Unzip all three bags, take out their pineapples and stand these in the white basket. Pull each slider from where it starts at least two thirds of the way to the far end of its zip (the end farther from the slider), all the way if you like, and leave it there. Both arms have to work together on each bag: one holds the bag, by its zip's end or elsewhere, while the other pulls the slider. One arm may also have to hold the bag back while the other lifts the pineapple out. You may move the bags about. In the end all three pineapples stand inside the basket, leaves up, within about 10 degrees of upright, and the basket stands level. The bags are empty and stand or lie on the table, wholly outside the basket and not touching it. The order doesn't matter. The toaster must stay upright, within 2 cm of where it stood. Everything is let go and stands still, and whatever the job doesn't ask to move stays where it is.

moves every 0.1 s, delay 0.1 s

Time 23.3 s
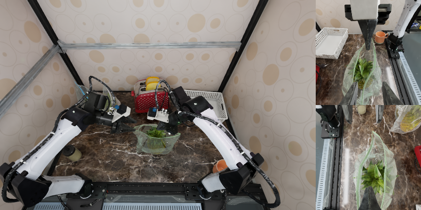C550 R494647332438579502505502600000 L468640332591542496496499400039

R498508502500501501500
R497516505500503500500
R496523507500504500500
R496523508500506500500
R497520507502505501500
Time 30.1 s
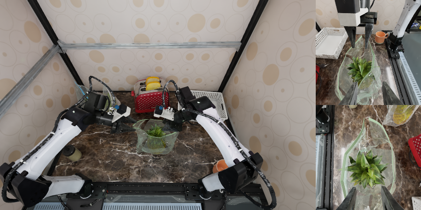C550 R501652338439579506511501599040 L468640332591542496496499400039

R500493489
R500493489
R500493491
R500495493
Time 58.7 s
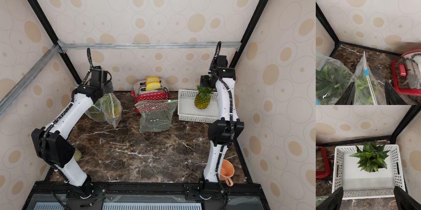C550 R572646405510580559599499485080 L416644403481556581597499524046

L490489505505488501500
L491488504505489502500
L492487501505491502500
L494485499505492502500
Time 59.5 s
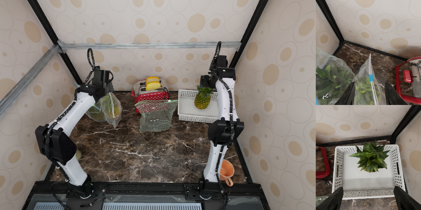C550 R572646405510580559599499485080 L415644405473555579595499532046

L496492498503496501500
L497494499502498501500
L498496499
L499496500
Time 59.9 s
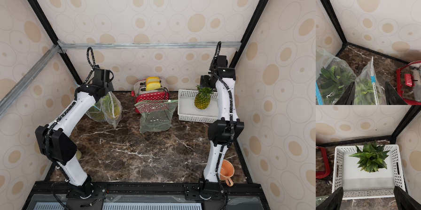C550 R572646405510580559599499485080 L414642405470552580593500536046

L500497500
L500497500
L500497500
L500497500
L500497500
L500497500
L500497500
L500497500
L500498500
L501498500
L501504504
L500509507
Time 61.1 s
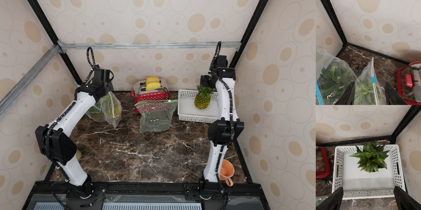C550 R572646405510580559599499485080 L414642405469552580593500536046

L500513509
L501515507
L500520507
L499525508496500500500
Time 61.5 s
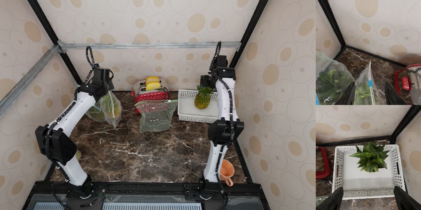C550 R572646405510580559599499485080 L414640407471549582594497535046

L499529508495500500500
L499532509494500501500
L498536509494499501500
L497537510494499501500
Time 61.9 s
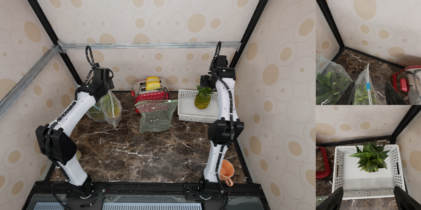C550 R572646405510580559599499485080 L415640408472548583594496534046

L497534508494499501485
L497530506494499501485
L497527504494499501491
L497526503494499501500
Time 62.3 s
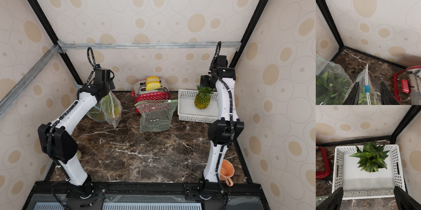C550 R572646405510580559599499485080 L415642409471548583594496535032

L497526503494499501500
L497527503494499501500
L497524503494500501468
L498517502496500501468
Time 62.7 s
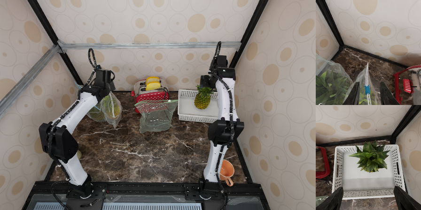C550 R572646405510580559599499485080 L414646410471550582594498535022

L499507500498500500488
L500501498499500500493
L500500498499500500493
L500500498499500500493
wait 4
L501490499
L502480499
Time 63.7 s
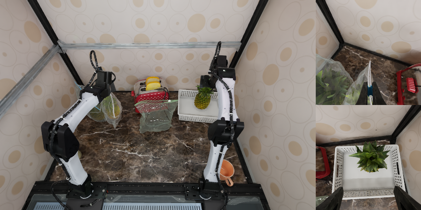C550 R572646405510580559599499485080 L414649410470552580594499535007

L509480487
L517485475
L516491473
L520485464504499500493
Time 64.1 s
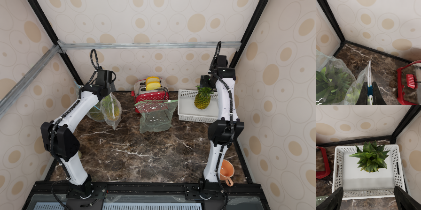C550 R572646405510580559599499485080 L416648407470555578594501535007

L518482460505499499493
L513484465505498499493
L511485463505497499493
L510487461504496500493
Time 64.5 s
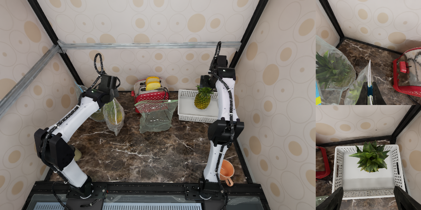C550 R572646405510580559599499485080 L422647396472555579594501533007

L507487465505495500493
L505488461504495500493
L501489458505493500493
L499489461505493500493
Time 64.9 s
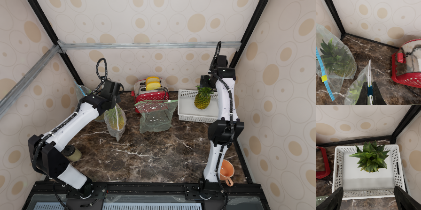C550 R572646405510580559599499485080 L426647386470555578594501535007

R493495488503497500493 L499489461505493500493
R486489476506494500493 L497490462505493500493
R479484465509491500500 L497490460505493500493
R483478478511492500500 L495490470504494500493
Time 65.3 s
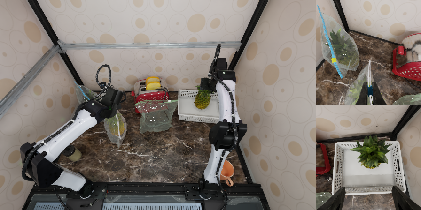C550 R570646399509581559599498487073 L428647374468555577593501538007

R482479483513490500493 L496493474504494500493
R481487483511490500493 L498496477505494500493
R477496474509488500500 L501498473505495501493
R481494482507490500500 L499497478504497501493
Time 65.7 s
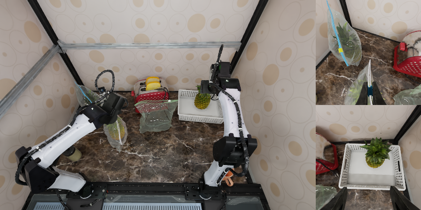C550 R565639390505573568600499494067 L429647367466554577591500541007

R478489483510490500493 L497501484503497501493
R474490483510489500493 L497505488503497500493
R468496476509488500500 L499510488502498501493
R464493476508489500500 L499506491502499501528
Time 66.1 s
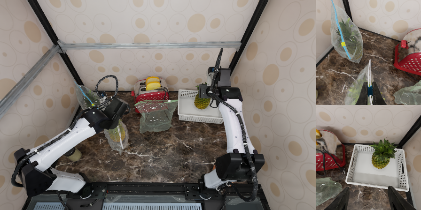C550 R558635382498566575600499503060 L429650362464553577591500542007

R463492478507490501500 L498500494503499500529
R465495482504492501500 L498494496504499500521
R466501484502494501500 L498492497504499499500
R465505485500496501500 L499491497504499499500
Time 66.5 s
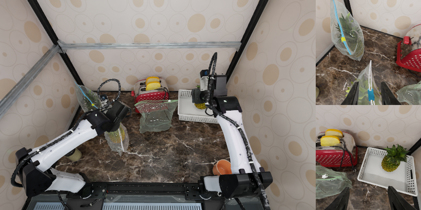C550 R545630374488559580599498516060 L429653361464554576591501542035

R464507485499497501500 L499491497504499499500
R464506486500498501494 L499480496504502500505
R465506486500499500494 L499470496503505501505
R465507487500500500500 L500461496502508501500
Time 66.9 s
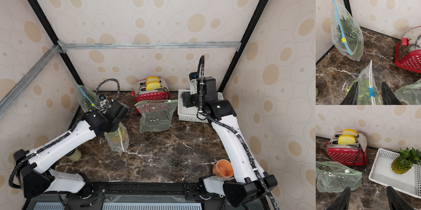C550 R531628368481557580597499524056 L429650360465553577591499542038

R478507493 L501467498501507501500
R479507494499502500500 L498474497501509501500
R476507492499502500500 L495484496499512502500
R466506489500500500500 L493485496499515502500
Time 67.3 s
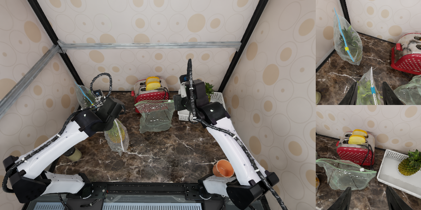C550 R520628364478556580596498528055 L428640359470550581593498536039

R475506493 L496490499500512501500
R477505495500502500500 L495494501500514501500
R474505495500502500500 L495499502500517501500
R463504492500500500500 L491499501501519501500
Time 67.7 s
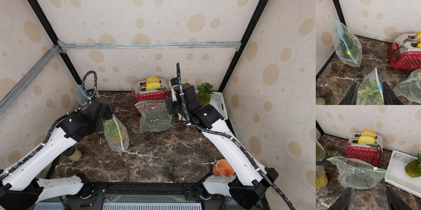C550 R510627359474555579595498532055 L424637356478549584596499526039

R472504496 L498495502502516500500
R474503499501502500495 L501491502503518499500
R471503498501502500495 L500493504503519499500
R462503495502500501500 L494496502503521500500
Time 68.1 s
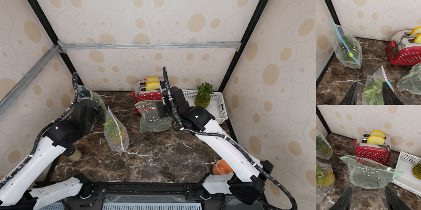C550 R500627355470554579593498536051 L419636355488549587599499515039

R456505495501499501500 L496493500504523500500
R458507497501501501500 L500490500505525500500
R458506499502502501500 L503491500505526500500
R457508500502502501500 L505493500505527500500
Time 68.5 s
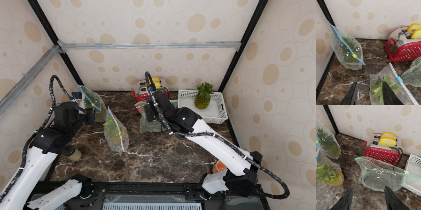C550 R485628352466553577591498541050 L411636353499548588600498502039

R457510501502503501500 L507493499506527500500
R456511502502503501500 L510492498507528500500
R456513503502503501500 L511491497507529499500
R456514503502503501500 L512491495508529499500
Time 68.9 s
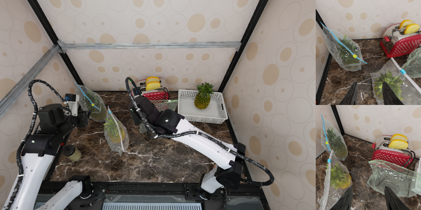C550 R471630350464552577590498544050 L407636351513546588599498486039

R456515504501503501500 L512492494508529498500
R470511505501503501500 L516493495507524499500
R469512504501503500500 L517494493506524498500
R467513504501503500500 L516496491506524498500
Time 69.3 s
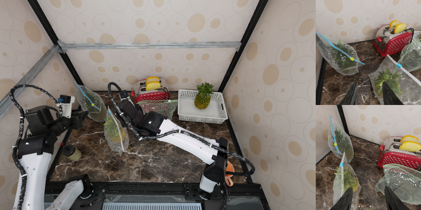C550 R458633349463551577590498544050 L405635350528542586595498470039

R457515503 L511498490505524498500
R468519502 L512498492505520498500
R470523505 L515498490505522498500
R473521507500503498500 L515497490506523497500
